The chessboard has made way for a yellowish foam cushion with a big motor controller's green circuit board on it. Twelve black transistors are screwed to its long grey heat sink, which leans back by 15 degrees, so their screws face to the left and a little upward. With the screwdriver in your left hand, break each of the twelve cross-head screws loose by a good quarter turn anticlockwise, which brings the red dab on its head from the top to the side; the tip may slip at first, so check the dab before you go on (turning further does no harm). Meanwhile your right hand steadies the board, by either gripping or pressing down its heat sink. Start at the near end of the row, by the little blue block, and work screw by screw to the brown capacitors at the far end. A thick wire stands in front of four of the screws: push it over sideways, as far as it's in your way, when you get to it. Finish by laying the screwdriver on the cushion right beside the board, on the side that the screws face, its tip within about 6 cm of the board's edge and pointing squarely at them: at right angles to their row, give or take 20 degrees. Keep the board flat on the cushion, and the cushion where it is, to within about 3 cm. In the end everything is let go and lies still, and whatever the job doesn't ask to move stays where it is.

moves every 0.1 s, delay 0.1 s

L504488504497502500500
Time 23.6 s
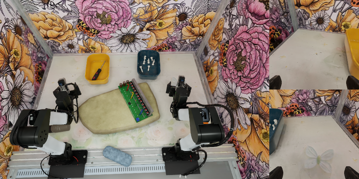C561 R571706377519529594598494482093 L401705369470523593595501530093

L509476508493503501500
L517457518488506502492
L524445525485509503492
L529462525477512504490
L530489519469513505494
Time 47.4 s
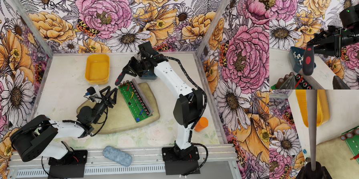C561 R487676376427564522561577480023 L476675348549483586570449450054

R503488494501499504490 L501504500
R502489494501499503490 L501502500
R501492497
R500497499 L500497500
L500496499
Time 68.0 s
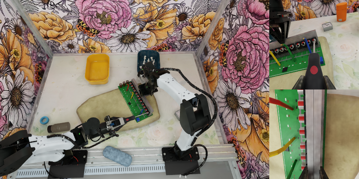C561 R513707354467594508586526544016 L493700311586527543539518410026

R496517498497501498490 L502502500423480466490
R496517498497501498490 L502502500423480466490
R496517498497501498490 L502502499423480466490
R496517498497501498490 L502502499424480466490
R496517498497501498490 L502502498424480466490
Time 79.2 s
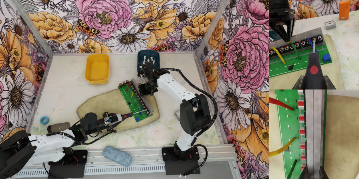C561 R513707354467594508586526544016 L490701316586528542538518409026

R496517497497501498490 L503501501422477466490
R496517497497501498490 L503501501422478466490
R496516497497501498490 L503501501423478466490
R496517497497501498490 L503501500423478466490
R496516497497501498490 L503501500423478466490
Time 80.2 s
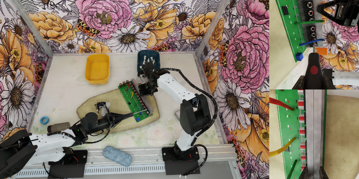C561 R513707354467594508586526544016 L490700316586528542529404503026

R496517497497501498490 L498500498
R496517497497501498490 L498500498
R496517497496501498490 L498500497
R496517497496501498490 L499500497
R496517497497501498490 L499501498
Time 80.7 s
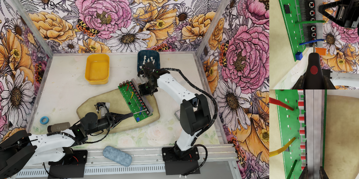C561 R513707354467594509586526544016 L490700316586528542528404507026

R496517497497501498490
R496517497497501498490
R496517497496501498490
R496517497496501498490
R496517497496501498490
R496517497497501498490
R496517497497501498490
R496517497496501498490 L492499496507502503490
R496517497496501498490 L487497494512504506490
R496517497497501498490 L487497494512504506490
R496517497497501498490 L490501497508502506490
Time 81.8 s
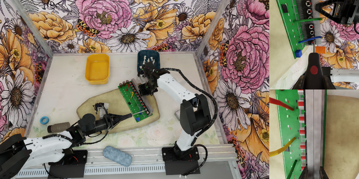C561 R513707354467594509586526544016 L488697314588525541527404499026

R496517497496501498490 L490511500502500507490
R497517497496501498490 L489517506506500511490
R496517497497501498490 L490515510510501512490
R496517497496501498490 L491513511512502512490
R496517497496501498490 L494512511515503512490
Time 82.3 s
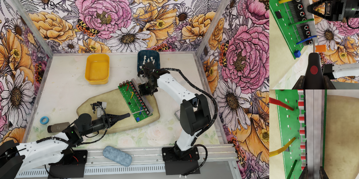C561 R513707354467594509586526544016 L485696314588524541531406488026

R496517497497501498490 L497511511517504513490
R497517497497501498490 L499510510516504512490
R496517497496501498490 L499505508532508518490
R497517497496501498490 L500501508549512523490
R496517497496501498490 L500500508564516529490
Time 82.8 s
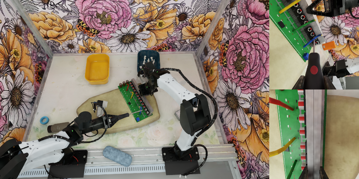C561 R513707354467594509586526544016 L484699315588527540542417463026

R496517497496501498490 L500500508571518532490
R496517497497501498490 L500499508575519534490
R497517497497501498490 L500499508576520534490
R497517497496501498490 L500499508577520535490
R497517497496501498490 L500499508577520535490
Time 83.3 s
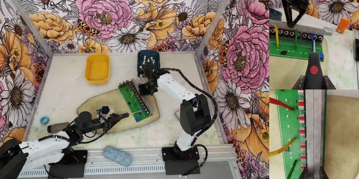C561 R513707354467594509586526544016 L484700315588528539543491410026

R496517497497501498490 L500499508578520535490
R496517497496501498490 L500499508577520535490
R497517497497501498490 L502500509563515528490
R497517497497501498490 L504500510549511522490
R496517497496501498490 L504500510531506514490
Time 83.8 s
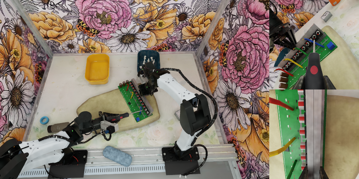C561 R513707354467594509586526544016 L484700316588528539506574433026

R496517497496501498490 L502498510518502508490
R496517497496501498490 L501496510510499504490
R497517497496501498490 L501496509505498502490
R496517497497501498490 L502496509503498501490
R496517497496501498490 L501496509502497501490
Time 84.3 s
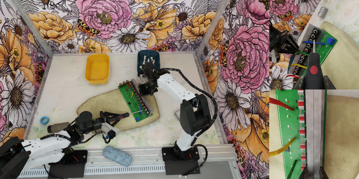C561 R513707354467594509586526544016 L484701316587528539495586449026

R497517497496501498490 L501497508501497501490
R497517497496501498490 L500498507
R496517497497500498490 L499501504
R496517497497501498490 L499503503
R497517497496501498490 L499503501
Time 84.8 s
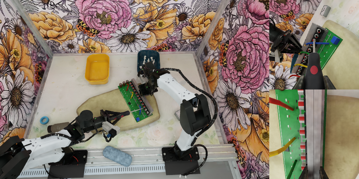C561 R513707354467594509586526544016 L485699318587528541496587451026

R497517497496501498490 L499503500
R497517497497501498490 L499502500
R497517497497501498490 L500502499
R497517497496501498490 L500502499
R497517497496500498490 L500502499
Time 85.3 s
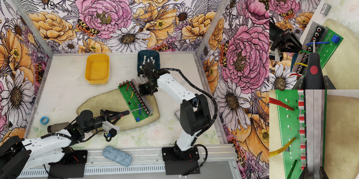C561 R513707354467594509586526544016 L485699319586528542496587451026

R497517497497500498490 L500502499
R496517497497501498490
R496517497496500498490
R497517497496501498490
R497517497496501498490
R497517497497500498490 L502501501
R497517497496500498490 L504501504
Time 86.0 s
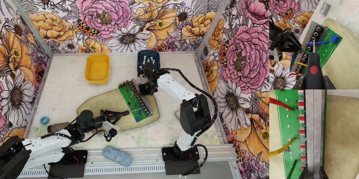C561 R513707354467594509586526544016 L485700319586529542495587450026

R497517497497500498490 L504500504
R497517497497501498490 L503497503
R497517497496501498490 L502494502
R497517497496501498490 L501494502502500497490
R496517497497500498490 L501494502502500497490
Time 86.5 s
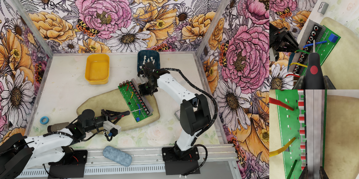C561 R513707354467594509586526544016 L485702319585531542494586449026

R497517497497500498490 L501494501
R497517497496501498490 L501496500
R497517497497500498490 L501498499
R497517497497500498490
R497517497496501498490 L500502498
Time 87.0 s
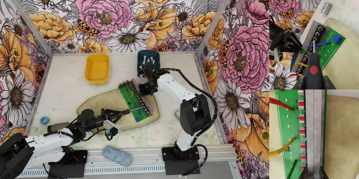C561 R513707354467594509586526544016 L486700320586528543497587451026

R497517497496501498490 L500503498
R497517497497500498490 L500503498
R497517497497500498490 L500503498
R497517497496500498490 L500503499
R497517497496500498490 L500503499
R497517497497500498490 L499502499
R497517497497500498490 L499501499
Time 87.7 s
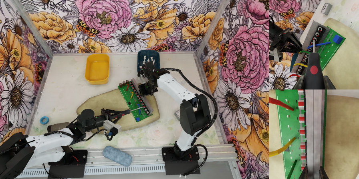C561 R513707354467594509586526544016 L486700320586528542496587450026

R497517497496501498490
R497517497496500498490 L502502500
R497517497497500498490 L504502501
R497517497497500498490 L506503503
R497517497496500498490 L507502505
R497517497496500498490 L506501504493498497490
R497517497496501498490 L505500503485496494490
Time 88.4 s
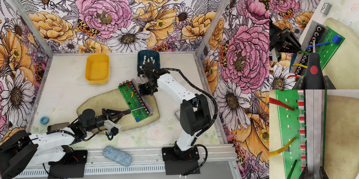C561 R513707354467594509586526544016 L487701321586528542497586450026

R496517497496501498490 L505500502465490485490
R496517497496501498490 L505500502449485478490
R496517497496501498490 L504500502436481472490
R496517497496501498490 L504501502430480469490
R496517497496501498490 L504501502426479468490
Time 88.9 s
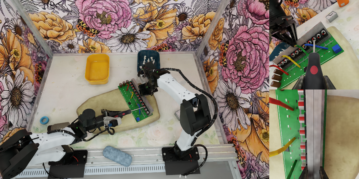C561 R513707354467594509586526544016 L487701321586528542523552418026

R496517497496501498490 L504501502425478467490
R496517497496501498490 L504501501424478467490
R496517497496501498490 L504501501424478467490
R496517497496501498490 L504501501424478467490
R496517497496501498490 L504501501424478467490
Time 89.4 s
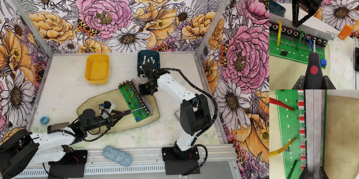C561 R513707354467594509586526544016 L487701320587527542550458424026

R496517497496501498490 L504500501424478467490
R496517497496501498490 L504500501424478467490
R496517497496501498490 L503500500445484477490
R496517497496501498490 L501499499466490486490
R496517497496501498490 L501499499484495494490
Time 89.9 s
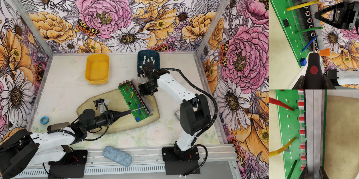C561 R513707354467594509586526544016 L487700320587527542531405496026

R496517497496501498490 L501499499492498498490
R496517497496501498490 L501499499497499500490
R496517497496501498490
R496517497496501498490
R496517497496501498490
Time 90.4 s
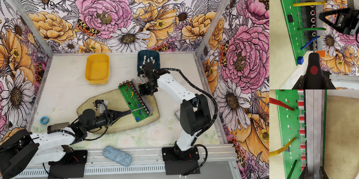C561 R513707354467594509586526544016 L487700320587527542526404507026

R496517497496501498490
R496517497496501498490
R496517497496501498490
R496517497496501498490
R496517497496501498490
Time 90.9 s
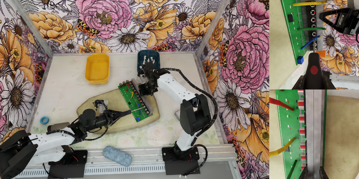C561 R513707354467594509586526544016 L487700320586528542527404508026

R496517497496501498490
R496517497496501498490 L495499498505502502490
R496517497496501498490 L491498496509503504490
R496517497496501498490 L488497495511503505490
R496517497496501498490 L488498495510503504490
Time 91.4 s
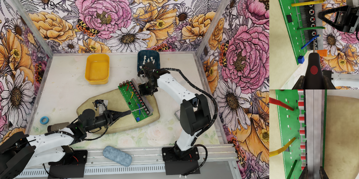C561 R513707354467594509586526544016 L487699319586528542530405502026

R496517497496501498490 L488502495506502503490
R496517497496501497490 L487508496502501503490
R496517497496501498490 L489511497507502506490
R496517497496501498490 L491511499514504508490
R496517497496501498490 L495511500520505510490
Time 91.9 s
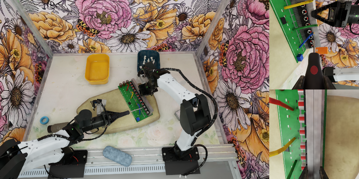C561 R513707354467594509586526544016 L485697318587527541533406491026

R496517497496501498490 L496510501523506511490
R496517497496501498490 L497508501538510518490
R496517497496501498490 L497506501553515524490
R496517497496501498490 L496504501565518528490
R496517497496501497490 L496504502571519531490
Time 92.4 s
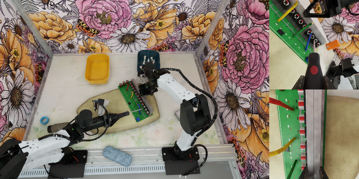C561 R513707354467594509586526544016 L485698317587528541547426451026

R496517497496501497490 L496504502574520532490
R496517497496501498490 L496504502575521533490
R496517497496501498490 L496504502576521533490
R496517497496501498490 L496504502577521533490
R496517497496501497490 L496504502577521533490
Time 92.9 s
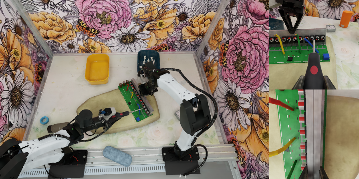C561 R513707354467594509586526544016 L484699318587529541539512409026

R496517497496501497490 L496504502577521533490
R496517497496501498490 L498505503562517527490
R496517497496501498490 L500505504548513521490
R496517497496501498490 L500505504530507512490
R496517497496501497490 L499501504518503506490
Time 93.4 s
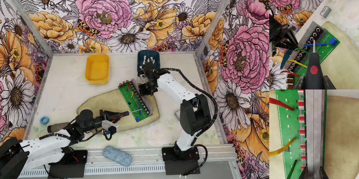C561 R513707354467594509586526544016 L484701318586531540500580440026

R496517497496501498490 L499496504510501501490
R496517497496501498490 L499496503506499499490
R496517497496501498490 L498496504503499498490
R496517497496501497490 L498496504502498497490
R496517497496501497490 L498497503501498497490
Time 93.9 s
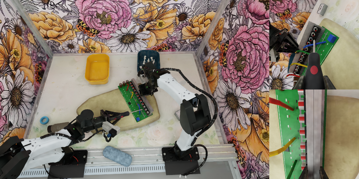C561 R513707354467594509586526544016 L485701318586531541493586449026

R496517497496501498490 L498499502
R496517497496501498490 L498503501
R496517497496501497490 L498504501
R496517497496501497490 L498504501
R496517497496501498490 L499503501
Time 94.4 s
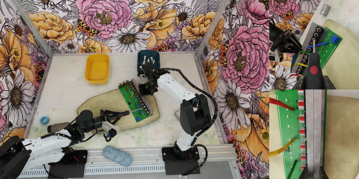C561 R513707354467594509586526544016 L485700318587528542495587451026

R496517497496501498490 L499502501
R496517497496501497490
R496517497496501497490
R497517497496501498490
R497517497496501498490
R496517497496501497490 L491498496
R496517497496501497490 L482496492
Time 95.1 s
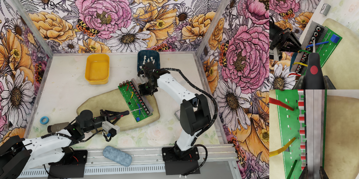C561 R513707354467594509586526544016 L484700319586528542496587450026

R496517497496501498490 L475496488
R496517497496501498490 L475498484499503501490
R496517497496501498490 L480507487497504504490
R496517497496501497490 L484512491496505505490
R497517497496501497490 L490514496495506506490
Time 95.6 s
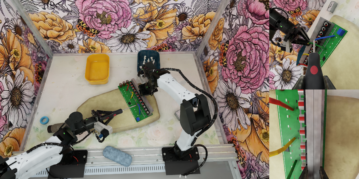C561 R513707354467594509586526544016 L475695318585523547502588453026

R496517497496501498490 L494512500496506505490
R496517497496501498490 L502508502497506503490
R496517497496501497490 L508503504499506502490
R496517497496501497490 L516497505501506500490
R497517497496501498490 L521488509505505498490
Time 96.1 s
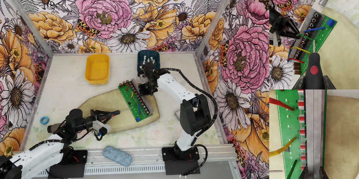C561 R513707354467594509586526544016 L472703320584532544496584445026

R497517497496501498490 L526484510506505497490
R496517497496501498490 L527483509507504496490
R496517497496501497490 L521482506507502496490
R496517497496501497490 L515481504506501496490
R497517497496501498490 L513481497505501496490
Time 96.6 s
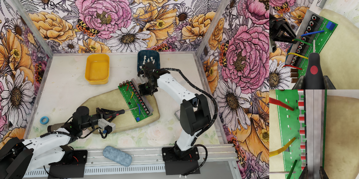C561 R513707354467594509586526544016 L478704322585533541494584446026

R497517497496501498490 L513484491504501497490
R496517497496501497490 L514486486503501497490
R496517497496501497490 L512487486503500497490
R497517497496501498490 L506490492502499498490
R497517497496501498490 L502494498
